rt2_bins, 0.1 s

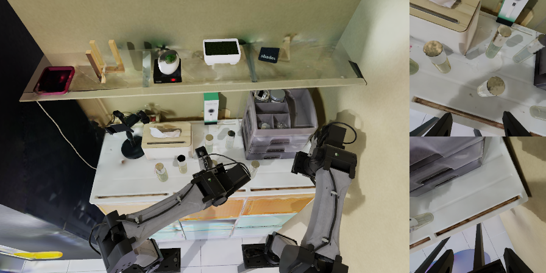R 229 -322 196, 33 -15 -93, -41 -91 0, 57. L 251 3 160, 70 10 -71, 29 -94 15, 58. Camera -86 33 903, 55 -3 -84, -5 -100 0

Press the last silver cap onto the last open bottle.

0 128 128 128 128 128 128 94 128 128 127 128 128 128 93
